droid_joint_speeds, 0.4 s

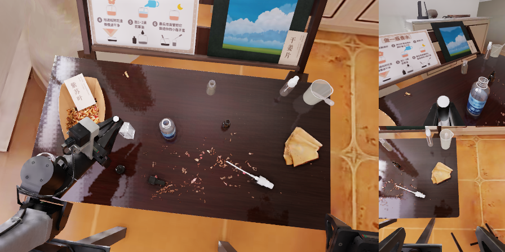R joints -53 59 76 -84 -27 -48, 178 -335 258, 56 2 -83, 1 -100 -1, 92. L joints -4 79 8 65 27 3, 322 133 131, 85 -52 -11, -52 -85 -1, 14. Camera 179 -53 760, 24 3 -97, 14 -99 0

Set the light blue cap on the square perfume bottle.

[0.00, 0.00, 0.00, 0.00, 0.00, 0.00, 0.00, -0.01, -0.01, 0.00, -0.02, -0.01, 0.00, 0.93]
